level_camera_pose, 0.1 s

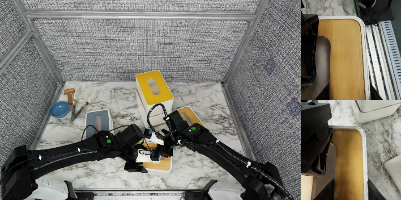R 20 731 324, -63 78 6, 12 2 99, 49. L -15 741 252, 58 81 -10, -16 -1 -99, 50. Camera 881, 0 77 63, 100 -1 0
R505683331437578506512502599049 L496685313558581490484499401050

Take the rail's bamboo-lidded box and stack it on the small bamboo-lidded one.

R506684331440580507513502599028 L497684313559580489483499401060
